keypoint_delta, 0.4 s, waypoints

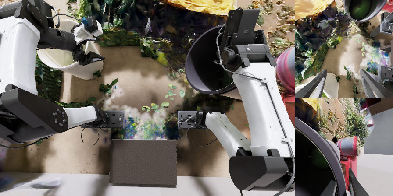R 347 460 255, 78 50 39, 56 -83 -5, 23. L -204 480 263, 62 76 17, 26 0 -96, 78. Camera 864, -5 99 15, 100 5 0

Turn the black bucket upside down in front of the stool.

R431508501484524498512484498 L499500500501499496498499504
